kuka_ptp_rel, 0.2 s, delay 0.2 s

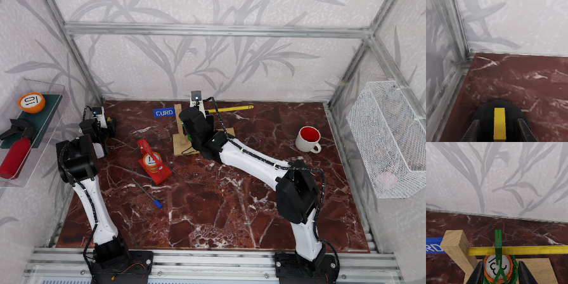R joints 51 117 101 -10 38 18, 449 72 265, 93 15 -33, 15 -99 -2, 35. L joints 23 139 79 40 16 6, 585 497 32, 94 8 -34, 9 -100 0, 36. Camera -146 6 945, 57 0 -82, 2 -100 1

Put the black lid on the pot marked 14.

R: PTP_REL {A1 0.02, A2 0.02, A3 0.10, A4 0.01, A5 0.00, A6 -0.01}
R: GRIP(35.7)
L: GRIP(35.7)
